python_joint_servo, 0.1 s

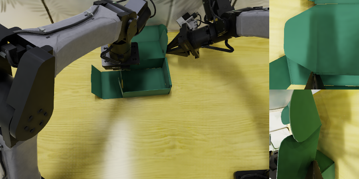R joints 15 122 79 -23 -50 35, 407 -66 58, 7 81 -58, -13 -57 -81, 0. L joints -35 118 92 -57 -5 -38, 354 83 56, 15 2 -99, 5 -100 -1, 2. Camera 5 65 635, 42 -3 -91, -5 -100 1
right.servo_j([0.260, 2.122, 1.382, -0.394, -0.870, 0.614])
right.gripper.move(0.000)
left.servo_j([-0.613, 2.067, 1.608, -0.992, -0.086, -0.659])
left.gripper.move(0.002)

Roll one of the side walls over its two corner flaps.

right.servo_j([0.288, 2.110, 1.410, -0.315, -0.878, 0.605])
left.servo_j([-0.611, 2.080, 1.599, -0.991, -0.074, -0.653])
left.gripper.move(0.000)
